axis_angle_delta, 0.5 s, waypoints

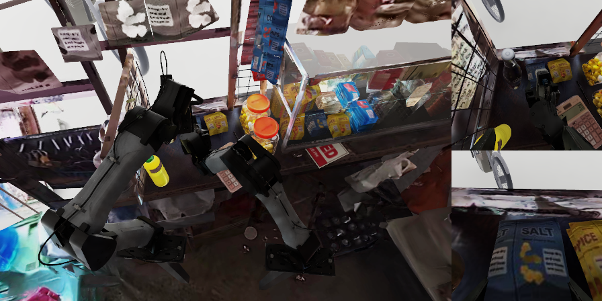R 434 160 19, 85 28 -44, 32 -95 2, 64. L 296 172 297, 68 15 -72, 20 -98 -1, 64. Camera -168 -7 919, 51 3 -86, 8 -100 1

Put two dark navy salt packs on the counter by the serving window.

right position: 0.4 0.0 -0.7; rotation: 0.30 -0.03 -0.95 1.6; gripper: 5.8
left position: 0.0 0.0 0.0; rotation: 0.63 0.76 0.12 0.1; gripper: 6.5
